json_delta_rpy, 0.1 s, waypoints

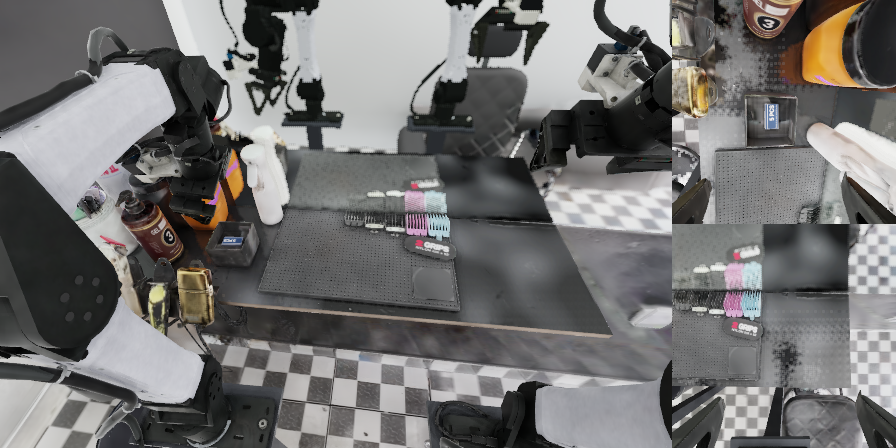R 275 -277 307, 47 -1 -88, -2 -100 0, 92. L 310 279 200, 23 24 -94, 97 3 25, 91. Camera -79 -4 559, 68 10 -73, 9 -99 -5

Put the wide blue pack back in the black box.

{"right": {"position": {"x": 0.1, "y": 0.1, "z": 0.2}, "rotation": {"roll": 0.0, "pitch": -0.1, "yaw": 0.0}}, "left": {"position": {"x": 0.8, "y": -0.9, "z": 5.8}, "rotation": {"roll": -0.1, "pitch": -1.1, "yaw": -0.2}, "grip": 1.00}}
